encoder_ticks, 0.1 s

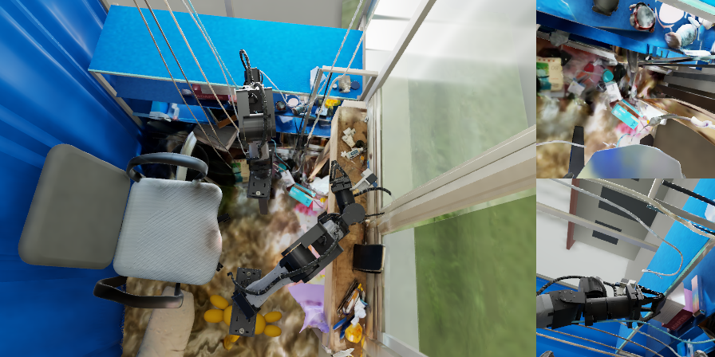R joints 45 134 69 73 -64 78, 254 234 406, -32 94 6, 30 17 -94, 77. L joints 102 85 33 -19 13 -7, -17 503 273, 16 35 -92, 94 23 25, 54. Camera 63 -113 1335, -3 29 -96, 99 11 0
2558,3573,2829,2884,1319,2930,77,3203,3017,2423,1831,2194,1970,54

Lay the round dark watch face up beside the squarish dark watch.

2558,3570,2821,2888,1326,2931,78,3266,3243,2316,2268,2175,2151,13
